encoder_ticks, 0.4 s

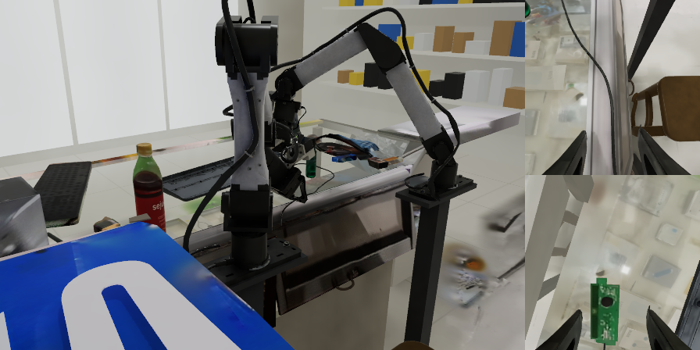R joints 38 123 91 -52 -15 -71, 307 -7 28, -9 28 -96, 94 35 1, 54. L joints -41 86 29 -3 32 41, 164 47 25, -2 -68 -73, -100 2 1, 45. Camera -574 734 425, 74 -59 -33, -62 -78 0
2485,3452,3086,1454,1874,1237,54,1579,3025,2379,2012,2411,2514,45

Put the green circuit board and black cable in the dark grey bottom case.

2484,3459,3058,1467,1876,1254,54,1572,3045,2367,2037,2385,2491,28
